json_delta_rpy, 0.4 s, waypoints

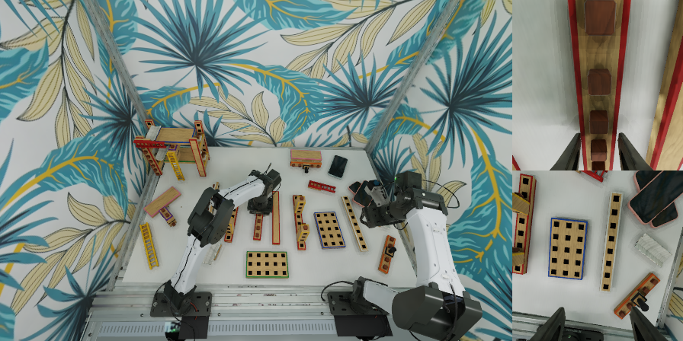R 232 -352 198, 30 5 -95, 17 -98 0, 64. L 339 30 23, 1 -1 -100, -12 -99 1, 36. Camera -114 65 896, 62 -2 -78, -1 -100 2

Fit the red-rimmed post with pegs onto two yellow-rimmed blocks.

{"right": {"position": {"x": 0.1, "y": 0.0, "z": 0.3}, "grip": 0.69}, "left": {"position": {"x": -5.8, "y": 3.6, "z": 3.5}, "rotation": {"roll": 1.1, "pitch": 1.5, "yaw": 0.0}, "grip": 0.00}}
